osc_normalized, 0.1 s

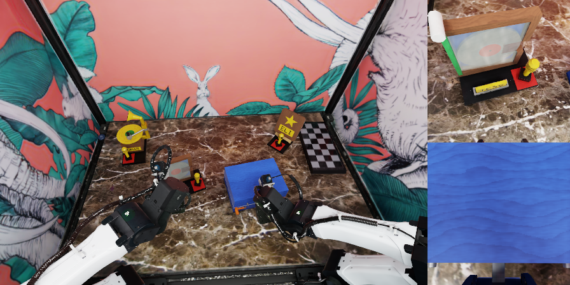R 231 -131 73, 59 9 -80, 15 -99 0, 28. L 237 172 198, 73 -5 -68, 2 -99 10, 27. Camera -86 54 827, 63 -3 -78, -6 -100 -1

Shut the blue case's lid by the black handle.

[-0.012, -0.013, 0.021, -0.003, -0.027, -0.005, 0.04, -0.034, -0.077, -0.034, 0.004, -0.001, -0.024, 0.47]
